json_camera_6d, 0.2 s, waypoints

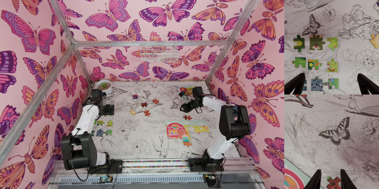R 316 109 963, -34 34 88, 79 -39 46, 35. L -252 117 857, -1 25 97, 100 -1 1, 92. Camera 879, 0 -63 -77
{"right": {"position": [0.316, 0.109, 0.963], "rotation": [-0.504, -0.852, 0.141, 0.795, -0.394, 0.461], "gripper": 0.035}, "left": {"position": [-0.252, 0.117, 0.857], "rotation": [-0.015, -0.968, 0.252, 1.000, -0.012, 0.012], "gripper": 0.092}}

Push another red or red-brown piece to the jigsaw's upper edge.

{"right": {"position": [0.270, 0.072, 0.969], "rotation": [-0.677, -0.735, -0.037, 0.626, -0.601, 0.496], "gripper": 0.036}, "left": {"position": [-0.252, 0.117, 0.857], "rotation": [-0.016, -0.967, 0.253, 1.000, -0.013, 0.012], "gripper": 0.092}}
